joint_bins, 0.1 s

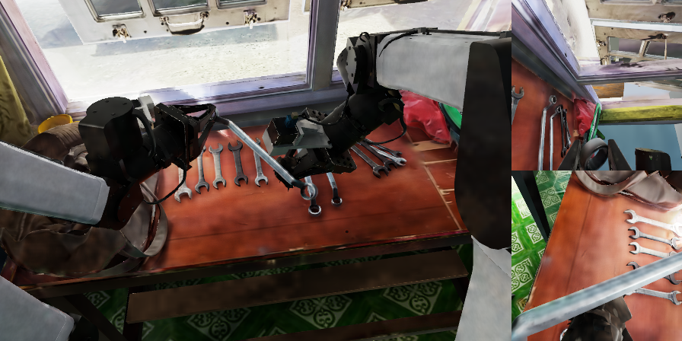R joints 16 109 84 -59 -41 -104, 327 -18 119, -12 65 -75, 87 44 24, 24. L joints -6 87 25 54 21 -82, 395 132 164, 88 -45 -13, 7 -15 99, 24. Camera -63 -49 558, 65 15 -75, 16 -99 -6

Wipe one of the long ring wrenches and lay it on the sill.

129 125 126 129 128 130 0 128 128 128 128 128 128 0
